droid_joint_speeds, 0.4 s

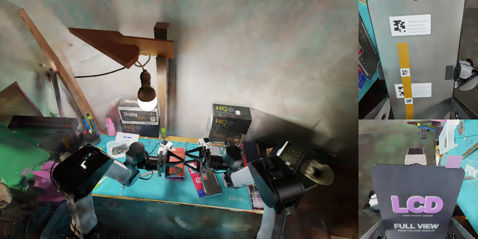R joints 22 112 39 73 -66 92, 304 -19 150, 3 100 1, -3 1 -100, 73. L joints -28 105 33 69 61 -89, 266 4 153, 2 -100 -2, 2 -2 100, 74. Camera -110 -3 846, 67 4 -74, 10 -99 3

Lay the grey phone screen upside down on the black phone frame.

[0.00, 0.00, 0.00, 0.00, 0.00, 0.01, 0.30, 0.00, 0.00, 0.00, -0.01, 0.00, 0.00, 0.29]
